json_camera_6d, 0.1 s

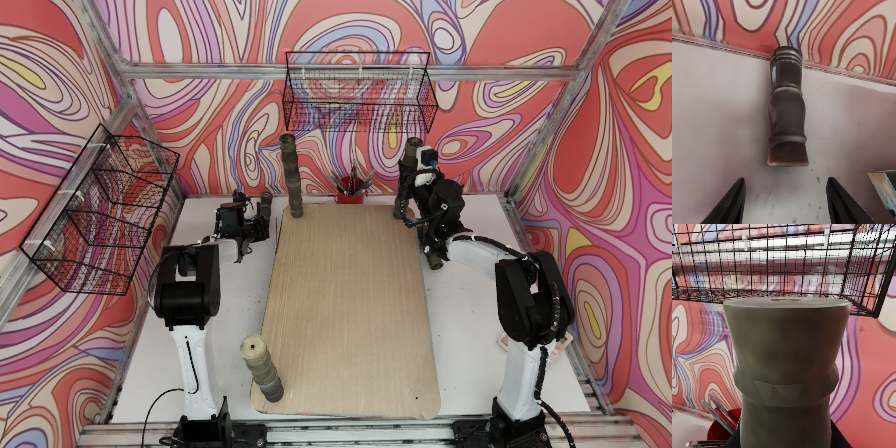R 185 -157 903, -29 -81 50, 96 -23 18, 36. L -242 4 1080, 13 -23 96, 97 -19 -17, 55. Camera 894, 1 -63 -78
{"right": {"position": [0.185, -0.157, 0.903], "rotation": [0.035, -0.533, -0.846, 0.955, -0.231, 0.184], "gripper": 0.036}, "left": {"position": [-0.242, 0.004, 1.080], "rotation": [-0.228, -0.953, -0.200, 0.965, -0.194, -0.174], "gripper": 0.055}}

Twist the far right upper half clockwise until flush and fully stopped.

{"right": {"position": [0.184, -0.153, 0.906], "rotation": [0.034, -0.552, -0.833, 0.956, -0.226, 0.189], "gripper": 0.032}, "left": {"position": [-0.243, 0.004, 1.080], "rotation": [-0.227, -0.953, -0.202, 0.966, -0.193, -0.174], "gripper": 0.055}}
